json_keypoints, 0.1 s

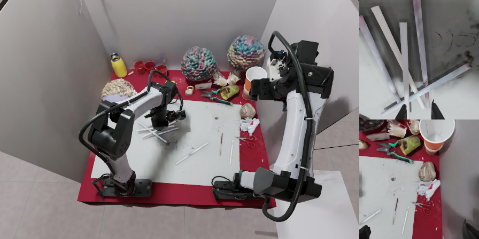R 271 -274 320, 48 0 -88, 1 -100 0, 92. L 262 113 62, -6 11 -99, -97 -24 3, 24. Camera -129 0 877, 47 2 -89, 2 -100 -1
{"right": {"points": [213.0, -274.4, 425.0, 270.2, -218.4, 319.6, 270.9, -330.2, 319.8]}, "left": {"points": [269.4, 99.7, 181.3, 240.8, 108.2, 63.0, 283.2, 118.6, 61.6]}}

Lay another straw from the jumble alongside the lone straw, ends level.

{"right": {"points": [213.0, -274.4, 425.1, 270.2, -218.4, 319.7, 270.9, -330.2, 319.9]}, "left": {"points": [278.0, 101.1, 187.9, 252.5, 110.9, 69.0, 295.9, 119.8, 68.7]}}
